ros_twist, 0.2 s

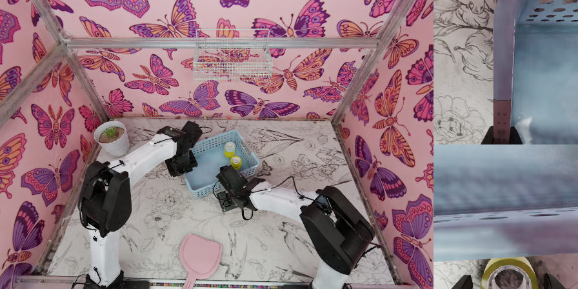R 309 -49 24, 38 17 -91, 40 -92 0, 61. L 391 135 80, 18 9 -98, 45 -89 0, 12. Camera -52 -13 815, 62 2 -79, 2 -100 -1

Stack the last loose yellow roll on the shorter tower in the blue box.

right_twist: {linear: {x: -0.002, y: -0.001, z: 0.000}, angular: {x: -0.01, y: 0.01, z: 0.00}}
right_gripper: {position: 0.062}
left_twist: {linear: {x: 0.000, y: 0.000, z: 0.000}, angular: {x: 0.00, y: 0.00, z: 0.00}}
left_gripper: {position: 0.000}
